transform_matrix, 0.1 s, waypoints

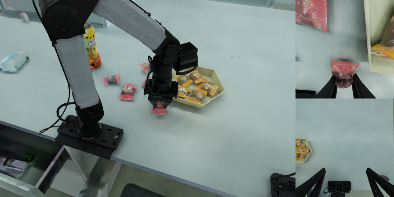R 271 -353 307, 45 1 -89, 2 -100 0, 95. L 166 133 22, -1 0 -100, 16 -99 0, 30. Camera -279 25 551, 64 22 -73, 32 -95 -1
right matrix: 0.893 0.016 0.451 0.271 0.016 -1.000 0.005 -0.353 0.451 0.003 -0.893 0.307; gripper: 0.095
left matrix: 0.988 0.157 -0.008 0.166 0.157 -0.988 0.002 0.133 -0.008 -0.003 -1.000 0.022; gripper: 0.030

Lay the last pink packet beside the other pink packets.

right matrix: 0.893 0.017 0.451 0.271 0.016 -1.000 0.005 -0.353 0.451 0.002 -0.893 0.307
left matrix: 0.988 0.154 -0.004 0.165 0.154 -0.988 0.001 0.135 -0.003 -0.001 -1.000 0.054; gripper: 0.029
